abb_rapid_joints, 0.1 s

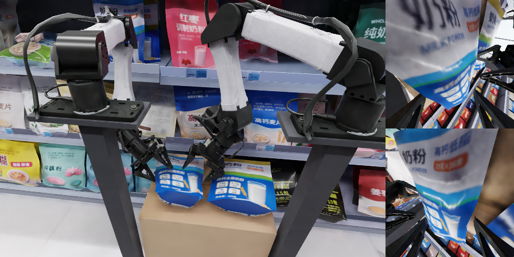R joints 49 171 59 41 -29 53, 147 45 -238, -18 54 -82, -4 -84 -54, 83. L joints 11 180 60 2 43 24, 138 162 -243, -22 -72 -66, 5 -68 73, 83. Camera -362 3 282, 83 9 -56, 12 -99 1
T_ROB_R: MoveAbsJ [48.5,170.7,58.5,40.7,-29.0,52.9], vmax, fine, tool0;
T_ROB_R: g_MoveTo 83.4;
T_ROB_L: MoveAbsJ [10.6,180.1,59.6,2.5,42.6,24.1], vmax, fine, tool0;
T_ROB_L: g_MoveTo 82.5;

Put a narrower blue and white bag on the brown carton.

T_ROB_R: MoveAbsJ [45.5,160.1,48.7,40.2,-27.2,49.6], vmax, fine, tool0;
T_ROB_R: g_MoveTo 83.3;
T_ROB_L: MoveAbsJ [17.6,170.3,52.6,-3.1,39.3,33.3], vmax, fine, tool0;
T_ROB_L: g_MoveTo 82.4;
